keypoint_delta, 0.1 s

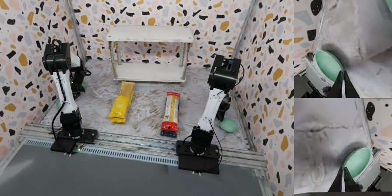R 410 750 637, 32 88 -35, 58 -48 -66, 6. L -469 749 799, -41 88 -25, 75 48 46, 5. Camera 770, 0 68 74, 100 0 0

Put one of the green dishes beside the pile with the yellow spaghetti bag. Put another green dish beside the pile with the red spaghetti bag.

R498507497503497496496503503 L502505498496499498504504503
